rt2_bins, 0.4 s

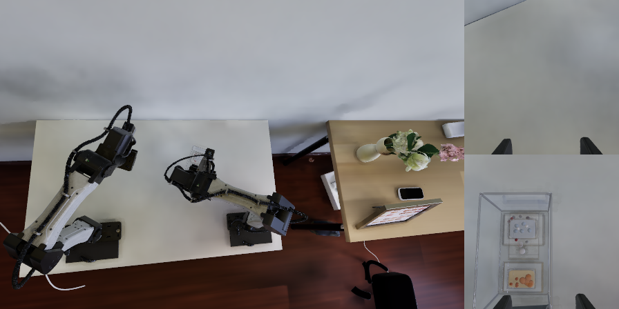R 203 -107 126, 50 -18 -85, -35 -94 -1, 45. L 259 162 207, 38 -14 -92, -36 -93 -1, 49. Camera 4 -6 1158, 24 -21 -95, -8 -98 19

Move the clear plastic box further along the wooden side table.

0 128 128 128 128 128 128 133 127 129 128 128 129 128 120
